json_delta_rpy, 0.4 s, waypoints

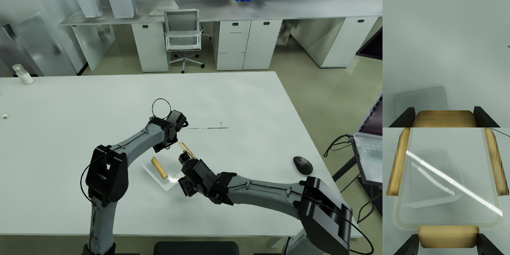R 277 26 126, 59 40 -70, 58 -82 2, 64. L 461 157 124, 49 33 -81, 57 -82 1, 64. Camera -106 -6 817, 69 2 -72, 1 -100 -3

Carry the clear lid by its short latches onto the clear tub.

{"right": {"position": {"x": 9.1, "y": 24.7, "z": -17.4}, "rotation": {"roll": -1.7, "pitch": 4.5, "yaw": 6.9}, "grip": 0.65}, "left": {"position": {"x": -4.7, "y": 45.0, "z": -15.2}, "rotation": {"roll": -1.7, "pitch": 3.3, "yaw": 6.8}, "grip": 0.65}}
